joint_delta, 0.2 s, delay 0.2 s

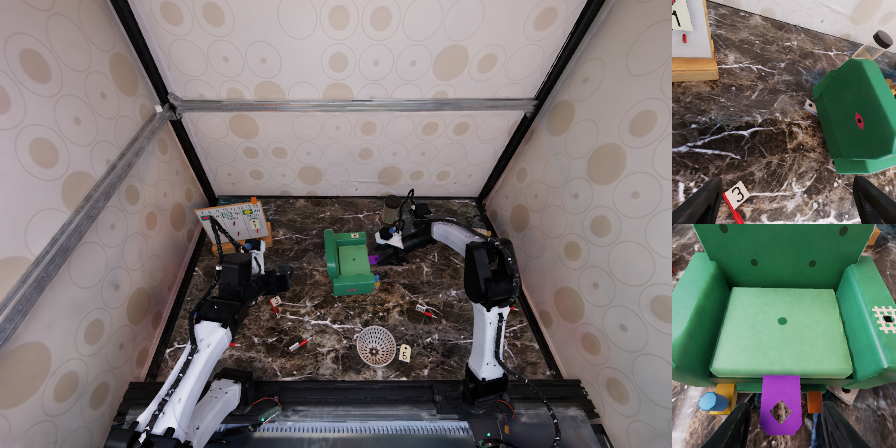R joints 11 124 91 -48 -54 -80, 399 -89 85, -6 82 -57, 100 9 2, 50. L joints -9 52 36 -23 11 -16, 287 228 175, 74 -31 -60, -12 -93 34, 95. Camera -123 63 884, 64 -1 -77, -1 -100 1

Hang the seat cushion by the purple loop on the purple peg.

R509501476534504522500
